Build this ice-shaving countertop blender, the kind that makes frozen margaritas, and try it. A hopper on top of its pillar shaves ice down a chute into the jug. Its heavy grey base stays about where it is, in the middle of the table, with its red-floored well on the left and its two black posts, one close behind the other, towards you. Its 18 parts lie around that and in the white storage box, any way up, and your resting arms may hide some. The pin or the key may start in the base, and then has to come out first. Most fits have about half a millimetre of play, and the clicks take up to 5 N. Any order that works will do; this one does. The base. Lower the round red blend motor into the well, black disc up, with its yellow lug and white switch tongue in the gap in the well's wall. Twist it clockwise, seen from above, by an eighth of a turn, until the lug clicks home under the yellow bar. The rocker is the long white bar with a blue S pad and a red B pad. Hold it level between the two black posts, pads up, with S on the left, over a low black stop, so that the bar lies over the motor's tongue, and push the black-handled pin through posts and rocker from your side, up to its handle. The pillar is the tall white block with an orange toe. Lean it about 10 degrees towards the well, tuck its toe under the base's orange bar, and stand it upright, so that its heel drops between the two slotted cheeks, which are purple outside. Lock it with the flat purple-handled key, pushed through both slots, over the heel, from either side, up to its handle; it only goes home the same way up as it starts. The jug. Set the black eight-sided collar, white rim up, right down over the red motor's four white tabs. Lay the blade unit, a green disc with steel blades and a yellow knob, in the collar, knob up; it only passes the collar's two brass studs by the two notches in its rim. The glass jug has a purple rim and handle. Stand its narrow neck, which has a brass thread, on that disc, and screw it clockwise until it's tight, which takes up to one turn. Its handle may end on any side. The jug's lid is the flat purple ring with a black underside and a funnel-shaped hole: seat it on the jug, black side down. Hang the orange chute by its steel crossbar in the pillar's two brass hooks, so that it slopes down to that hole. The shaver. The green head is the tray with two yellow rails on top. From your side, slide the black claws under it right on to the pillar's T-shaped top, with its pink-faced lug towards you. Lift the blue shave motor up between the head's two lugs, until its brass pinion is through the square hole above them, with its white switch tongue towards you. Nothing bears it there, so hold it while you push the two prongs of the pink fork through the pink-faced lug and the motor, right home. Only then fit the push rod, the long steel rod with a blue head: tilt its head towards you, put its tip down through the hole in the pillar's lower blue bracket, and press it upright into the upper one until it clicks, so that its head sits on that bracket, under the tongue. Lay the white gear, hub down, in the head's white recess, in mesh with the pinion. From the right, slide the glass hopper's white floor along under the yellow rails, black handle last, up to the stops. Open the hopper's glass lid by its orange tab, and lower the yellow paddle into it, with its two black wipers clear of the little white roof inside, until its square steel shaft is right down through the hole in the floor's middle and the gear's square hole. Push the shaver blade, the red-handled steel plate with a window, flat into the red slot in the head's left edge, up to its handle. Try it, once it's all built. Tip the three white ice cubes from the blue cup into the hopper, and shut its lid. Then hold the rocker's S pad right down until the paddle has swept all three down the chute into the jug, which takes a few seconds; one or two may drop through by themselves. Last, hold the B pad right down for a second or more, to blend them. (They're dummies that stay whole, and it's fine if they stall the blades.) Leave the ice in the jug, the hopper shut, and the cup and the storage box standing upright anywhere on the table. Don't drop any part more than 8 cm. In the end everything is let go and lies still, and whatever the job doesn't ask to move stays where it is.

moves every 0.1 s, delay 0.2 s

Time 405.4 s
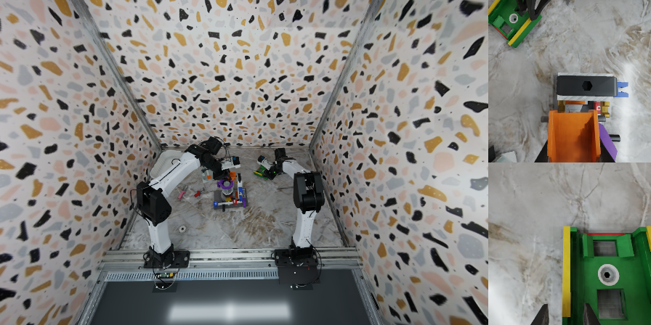C551 R537713401458584533561500579030 L485678372554584506515497401033

L502483492503503495490
L502484492503503495490
L502484492503503495490
L502484492503503495490
L501484492503503495490
L501484491503503495490
L501485493503503496490
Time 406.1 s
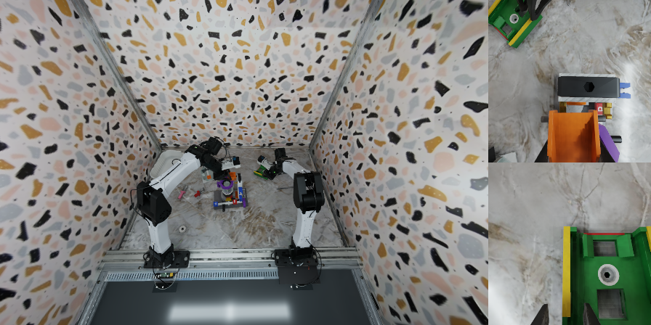C551 R537713401458584533561500579030 L485678373554584506515497401033

L502489494502502497490
L501492495501502497490
L501492495501502497490
L501492495501502498490
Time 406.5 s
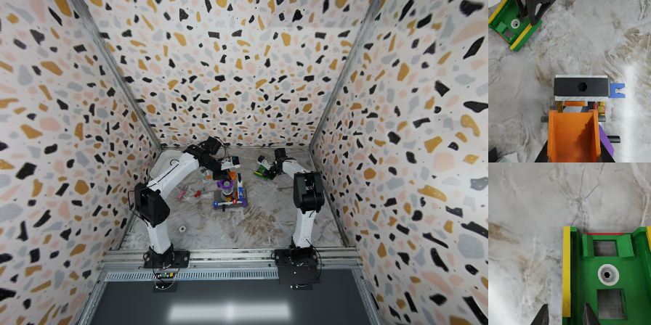C551 R537713401458584533561500579030 L485676372556583507514498401033

L501492495501502498490
L501492495501502498490
L501492495501502498490
L501492495501502498490
L501492495501502498490
L501492495
L501493496
L500495497
L500498498
hold
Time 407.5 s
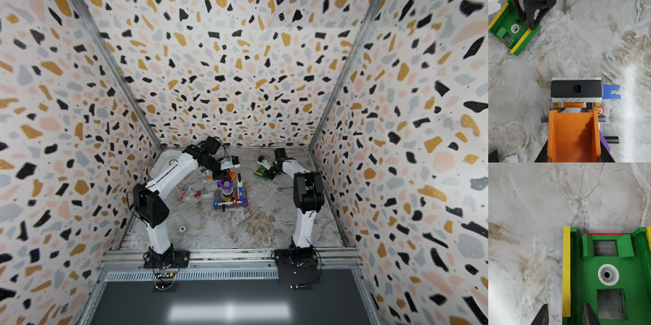C551 R537713401458584533561500579030 L485674371557582507513499401033

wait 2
L501502498
L503504497500500499490
L503505497
L503506499
L502506502
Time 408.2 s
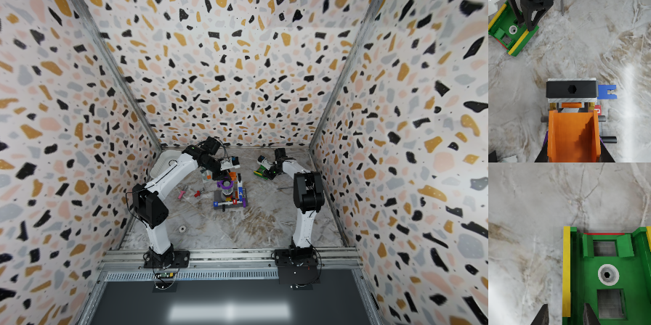C551 R537713401458584533561500579030 L486674370558582506512499401033

L502505503
L501503503
L501501503
L501501502
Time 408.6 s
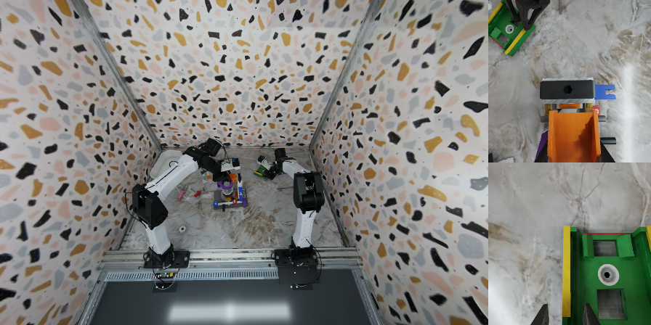C551 R537713401458584533561500579030 L486676369558582505511499401033

L501502502
L501501502
L501502502
L501502502
L501502502
L501502502
L501502502
L501502501
L500502501
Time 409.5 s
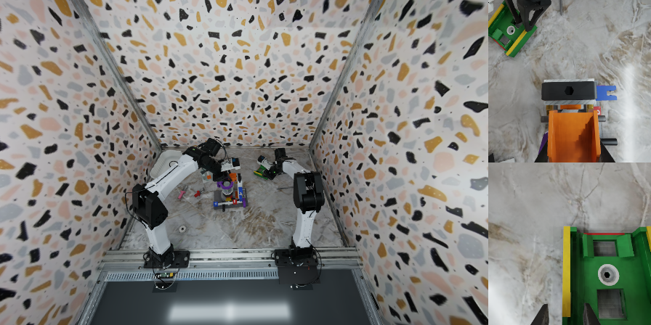C551 R537713401458584533561500579030 L486676369558581506511499401033

hold
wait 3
L500500502
hold
hold
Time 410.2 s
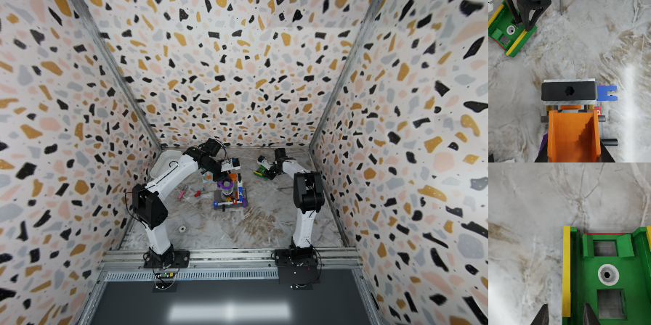C551 R537713401458584533561500579030 L486676370558581506511499401033

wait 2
L500499502
L501499503
L501499503
L501499503
L501499503
L501499503
L500501503
L500503501
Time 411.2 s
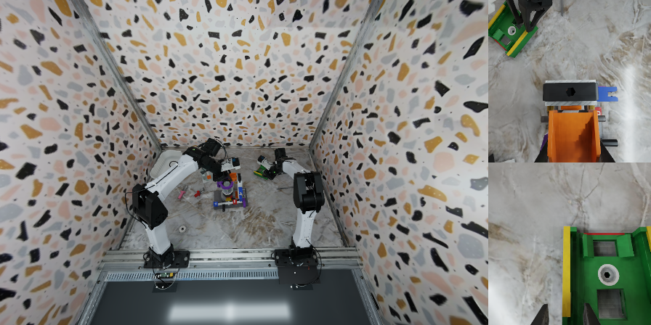C551 R537713401458584533561500579030 L486675370558581507512499401033

L499504501
L500505501
L499505501
L500505500
L500505500
L500505500
L499505501
L499505501
L500504501
L500505500
L500504500
L500505500
L500505500
L500505501
L499504501
L499505501
L500505500
L500505500
L500505500
L500508501
L500510501499500500490
L500511501
L500514500498500499490
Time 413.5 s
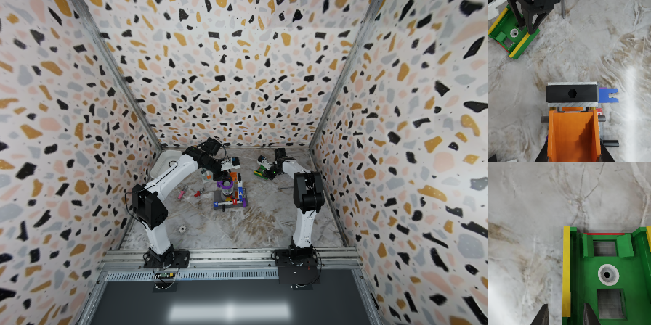C551 R537713401458584533561500579030 L487675370559580507512500401033

L500515500
L500515500499500498490
L500514501
L499512501500500497490
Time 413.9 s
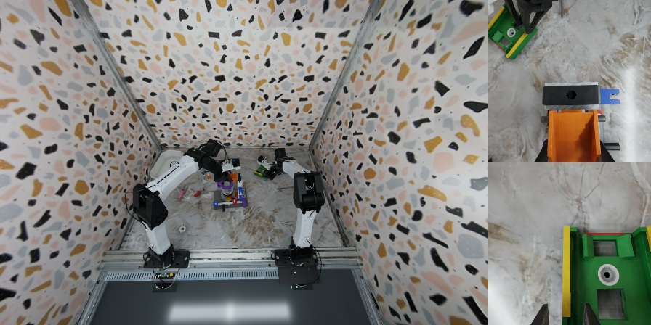C551 R537713401458584533561500579030 L487678370560580506511499401033

L499508501501500497490
L499506500501500497490
L499503500501500497490
L498505499
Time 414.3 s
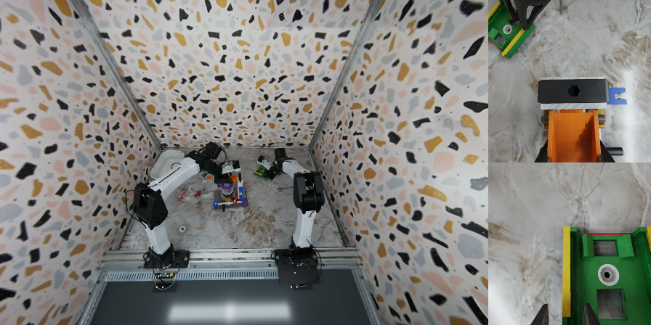C551 R537713401458584533561500579030 L487682370561579505512498401033

L497506498499499500490
L496509498
L495510497498499503490
L494512497498499503490
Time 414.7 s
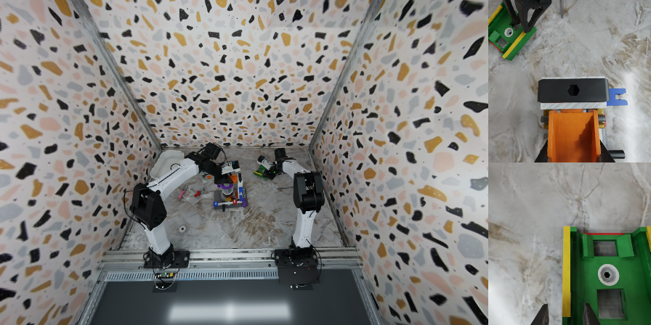C551 R537713401458584533561500579030 L487682370562578506511498401033

L494514496497499504490
L493516496496499505490
L500500500500500500490
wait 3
L499501500500500500526
L499501500500500500526
L500501500500500500523
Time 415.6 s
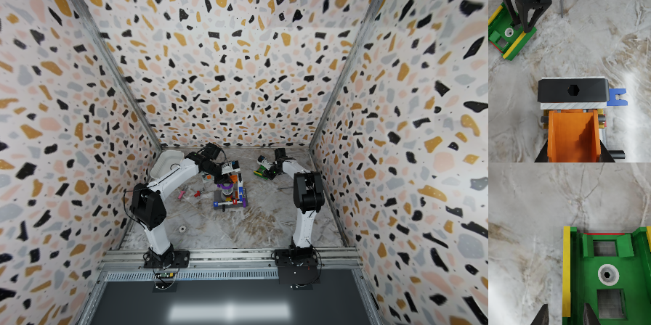C551 R537713401458584533561500579030 L487682370563578506512499401034

hold
hold
hold
hold
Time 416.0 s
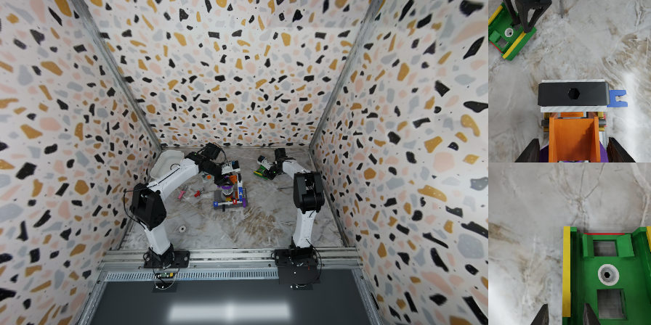C551 R537713401458584533561500579030 L487682370563578506512499401057

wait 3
R496505505501500500500
R492509508502500500500
R491512510
R491514509
R492514508
R494511508
R495510508
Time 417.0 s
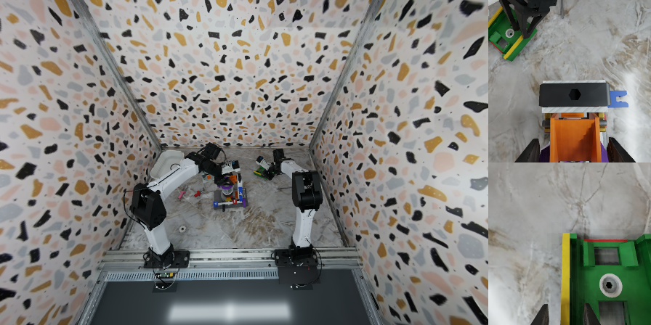C551 R535716402457584534561499580030 L487682371563578506512499401057

R496509508
R495509508
R495508508
R496506507
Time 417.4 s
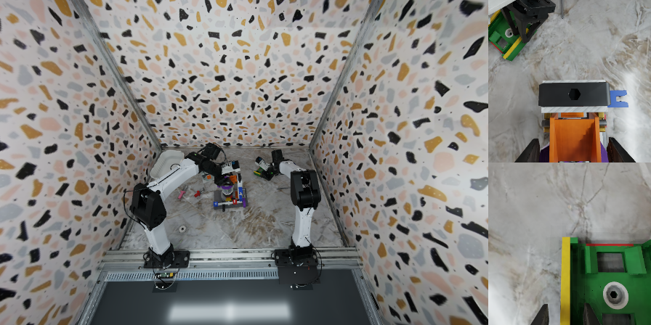C551 R534718403457584534561499579030 L487682370563578506512499401057

R498503507
R499501506
R499501506
R499501506
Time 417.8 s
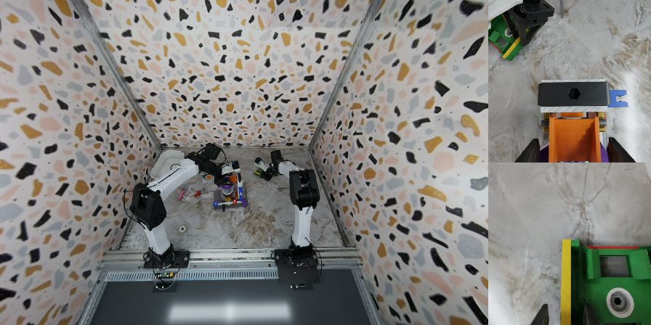C551 R533720404457584533561499580030 L487682370563578506512499401057

R499501506
R499501505
R499501505
R499501505
R499501505
R499501505
R499501505
R499501504
R499500502
hold
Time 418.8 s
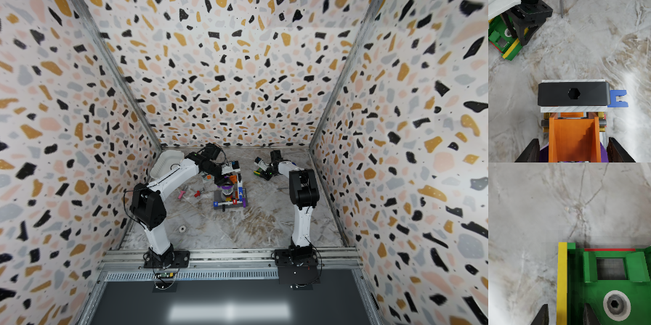C551 R533720405458584534561499579030 L487682370563578506512499401057

R499500501501500500470
R500500501501500500470
R500500501501500500489
R500500500500500500491
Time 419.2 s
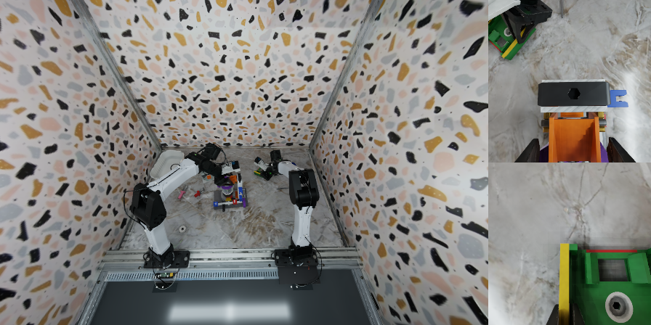C551 R533720405458584535561498579010 L487682370563578506512499401057

R500500500500500500490
R500500500500500500490
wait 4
R500490500 L494493499
R499481500 L489487499
R499469500 L483480498
R499457501 L480471498
R497447512507498504490 L477461497
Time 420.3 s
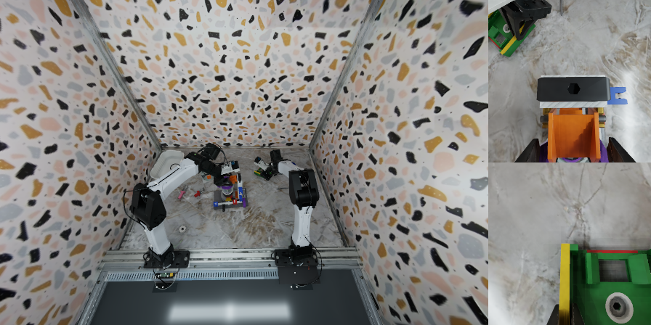C551 R533719405458585533562499579010 L486682370562578505512497401057

R495440521512496508490 L475456494503502499500
R492430527518493511490 L478455492498498497500
R488423528522489513490 L482457491492494496500
R488423517521487511490 L489468490488492495500
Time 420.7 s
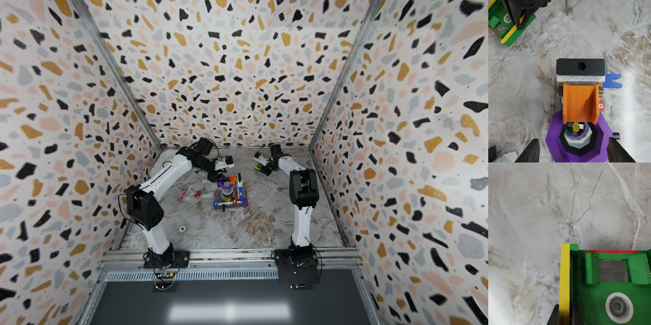C551 R532710409456583536561498579010 L479673371562578507514498401057

R486425506520485509490 L494477490486490494500
R485427497519484507490 L498488491484490495500
R485427488518483506490 L499491493484489495500
R486426482518482504490 L500491496485488494500
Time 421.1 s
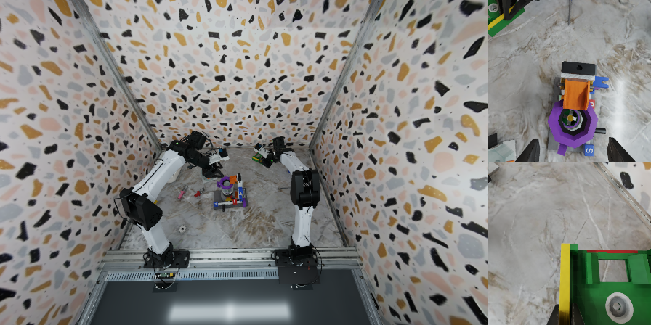C551 R529696416446573543554491584010 L476664370565576506522490403057

R486427477518482503490 L500493498485488494500
R490440481515486503490 L500495499489491495500
R490443477514486503490 L500496499489491495500
R489445473513485502490 L500496499488491495500
